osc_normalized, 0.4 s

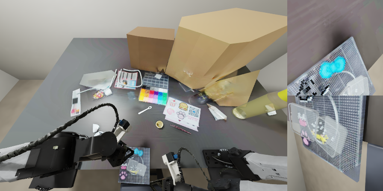R -79 -51 55, 6 74 -67, -5 -67 -74, 46. L 42 68 87, -2 -59 -80, -46 -71 53, 53. Camera 51 3 541, 50 -1 -87, -1 -100 1

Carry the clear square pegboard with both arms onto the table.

[0.000, 0.000, 0.000, 0.000, 0.000, 0.000, 0.04, -0.236, 0.146, -0.056, -0.118, 0.197, 0.242, -0.01]
